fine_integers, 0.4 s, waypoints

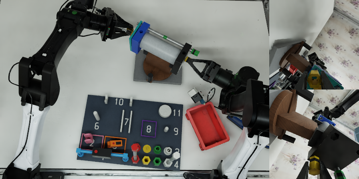R 396 -221 122, 50 87 1, -40 22 89, 17. L 522 -3 121, 1 -93 -36, 53 -30 79, 21. Camera -23 -23 990, 34 0 -94, 1 -100 1
39620,-22069,12180,502,18292,16268,1680,52243,-286,12091,18799,5433,-3592,2083

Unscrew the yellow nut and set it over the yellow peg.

39611,-22072,12186,558,18317,16193,0,52010,-727,12431,18852,5221,-3653,0
